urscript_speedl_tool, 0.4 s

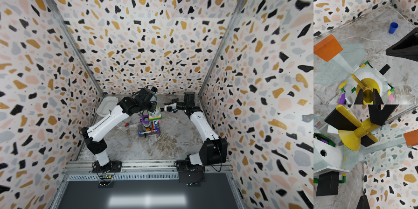R 73 595 499, -85 31 41, -3 -82 57, 0. L -17 547 457, 40 66 64, 85 -2 -52, 14. Camera 898, 1 77 64, 100 -1 0

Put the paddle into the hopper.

speedl(in_tool([0.000, 0.000, 0.000, 0.00, 0.00, 0.00]), a=5) # right
rq_move(255) # right
speedl(in_tool([-0.002, -0.001, 0.003, 0.00, 0.00, 0.01]), a=5) # left
rq_move(255) # left
